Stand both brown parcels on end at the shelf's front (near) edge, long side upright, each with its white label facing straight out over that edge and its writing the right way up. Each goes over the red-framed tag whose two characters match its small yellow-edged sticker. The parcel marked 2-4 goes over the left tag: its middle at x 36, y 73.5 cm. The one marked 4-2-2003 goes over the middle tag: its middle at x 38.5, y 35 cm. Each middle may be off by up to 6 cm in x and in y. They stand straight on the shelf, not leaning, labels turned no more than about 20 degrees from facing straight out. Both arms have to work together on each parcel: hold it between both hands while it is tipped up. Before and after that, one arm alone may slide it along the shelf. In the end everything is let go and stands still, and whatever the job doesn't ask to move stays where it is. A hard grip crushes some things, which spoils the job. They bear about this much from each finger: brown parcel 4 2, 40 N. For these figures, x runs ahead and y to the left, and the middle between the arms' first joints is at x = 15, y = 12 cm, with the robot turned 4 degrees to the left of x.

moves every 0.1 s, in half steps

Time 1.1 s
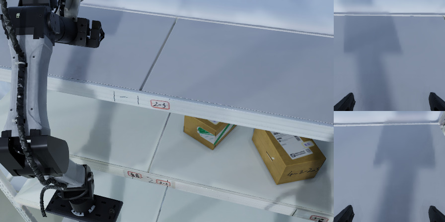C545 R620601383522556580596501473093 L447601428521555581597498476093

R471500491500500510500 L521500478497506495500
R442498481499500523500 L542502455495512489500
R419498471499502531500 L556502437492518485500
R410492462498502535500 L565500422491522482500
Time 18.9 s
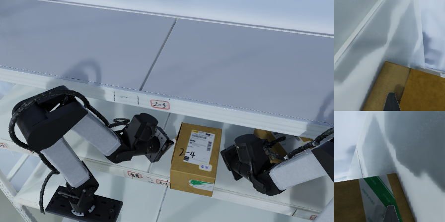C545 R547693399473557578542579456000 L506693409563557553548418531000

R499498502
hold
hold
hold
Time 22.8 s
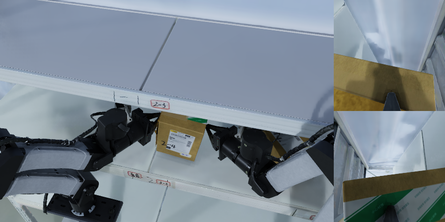C545 R529665404445511583514599497000 L495661412567513573516401504000

R402450506512488514500 L453514479493520506500
R404454505512488514500 L457514476491520506500
R400454504509488512500 L457510478493518506500
R400460502507490511500 L457508478493518506500
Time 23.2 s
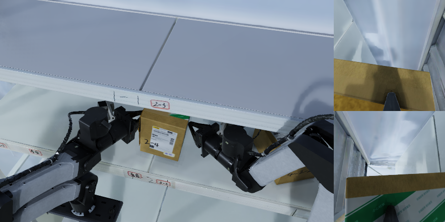C545 R516664405442509581513599498000 L482660413563513576516401504000

R416462500507490511500 L471510476491520504500
R423462496507490511500 L482502478493520504500
R431464496504490509500 L487492481497520503500
R443474494504490509500 L498488484501520504500
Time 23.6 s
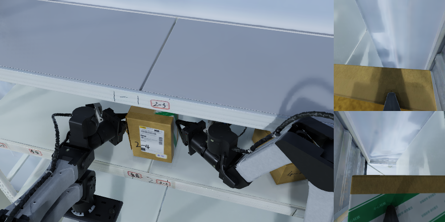C545 R507663407441509581513599499000 L473664414559520578518402511000

R452482491502488508500 L511482485505522503500
R468508485497488503500 L522496482501526504500
R471526484493490498500 L526510481497528503500
R485522489493494496500 L512506491495518505500
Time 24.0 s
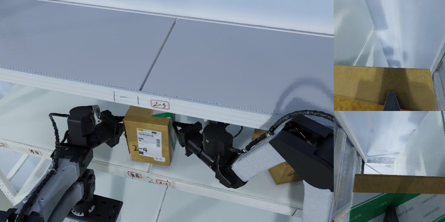C545 R505667407441513580515599495000 L471668414561525575522404515000

R501516494493500496500 L497498503497508505500
R520502489493502498500 L479488507499506506500
R537502485491502496500 L464488511498504507500
R539528482488502495500 L465510507494506508500
